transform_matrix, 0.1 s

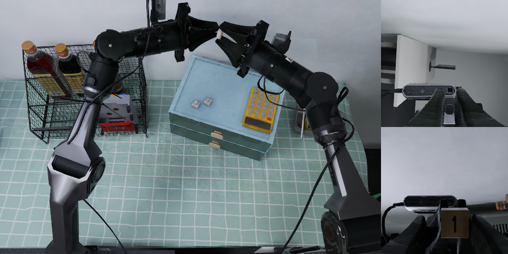R 440 -78 469, 61 79 3, -7 9 -99, 33. L 457 -51 466, 32 -94 -10, 7 -8 99, 7. Camera -1 1 937, 43 -1 -90, 0 -100 1
right matrix: 0.787 -0.067 0.614 0.440 -0.607 0.094 0.789 -0.078 -0.110 -0.993 0.033 0.469; gripper: 0.033
left matrix: 0.945 0.065 0.319 0.457 0.324 -0.084 -0.942 -0.051 -0.035 0.994 -0.100 0.466; gripper: 0.007

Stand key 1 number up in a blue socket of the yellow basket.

right matrix: 0.786 -0.065 0.615 0.443 -0.610 0.081 0.788 -0.078 -0.102 -0.995 0.024 0.466; gripper: 0.034
left matrix: 0.945 0.065 0.319 0.457 0.324 -0.084 -0.942 -0.051 -0.035 0.994 -0.100 0.465; gripper: 0.002
